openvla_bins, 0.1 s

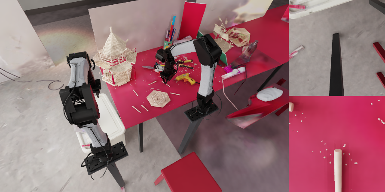R 158 -104 1109, 1 64 77, 70 -55 45, 34. L -267 2 845, 1 63 77, 97 -19 15, 32. Camera 836, 0 -62 -78

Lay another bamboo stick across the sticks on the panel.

128 129 129 128 128 128 89 128 128 128 128 128 128 90
